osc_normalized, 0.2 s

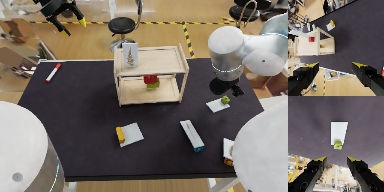R 685 -383 102, 21 -44 -87, 91 41 0, 57. L 865 307 311, -6 -47 -88, -2 88 -47, 86. Camera 136 27 740, 64 -1 -77, -2 -100 0

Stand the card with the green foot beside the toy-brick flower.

[0.015, 0.019, -0.109, -0.037, -0.033, -0.071, -0.27, -0.019, 0.313, -0.017, -0.102, -0.228, 0.105, -0.99]
